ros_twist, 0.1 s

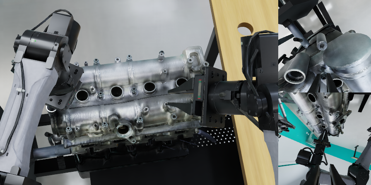R 289 -78 364, 28 74 -61, -93 7 -35, 19. L 364 156 209, 9 1 -100, 92 -40 8, 12. Camera 0 2 987, 44 -2 -90, -1 -100 1

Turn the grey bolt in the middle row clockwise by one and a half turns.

right_twist: {linear: {x: 0.000, y: 0.000, z: 0.000}, angular: {x: 0.00, y: 0.00, z: 0.00}}
right_gripper: {position: 0.020}
left_twist: {linear: {x: -0.002, y: 0.004, z: 0.000}, angular: {x: 0.20, y: 0.03, z: -2.03}}
left_gripper: {position: 0.007}
